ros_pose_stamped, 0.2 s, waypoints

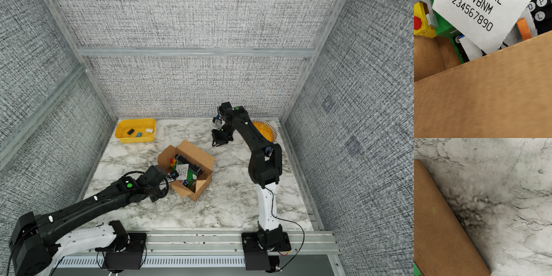R 414 -100 158, 4 40 -92, 30 -88 -37, 16. L 210 151 123, 51 -12 -85, -76 -52 -39, 0. Camera -125 -52 873, 63 -1 -78, 0 -100 0
right_pose: {position: {x: 0.4143, y: -0.0997, z: 0.1584}, orientation: {x: -0.968, y: -0.145, z: -0.049, w: 0.199}}
right_gripper: {position: 0.0161}
left_pose: {position: {x: 0.2103, y: 0.1510, z: 0.1232}, orientation: {x: -0.832, y: 0.482, z: -0.264, w: 0.079}}
left_gripper: {position: 0.0000}

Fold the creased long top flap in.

right_pose: {position: {x: 0.4237, y: -0.0717, z: 0.1589}, orientation: {x: -0.940, y: -0.111, z: -0.022, w: 0.323}}
right_gripper: {position: 0.0016}
left_pose: {position: {x: 0.2342, y: 0.1350, z: 0.1499}, orientation: {x: -0.830, y: 0.482, z: -0.272, w: 0.076}}
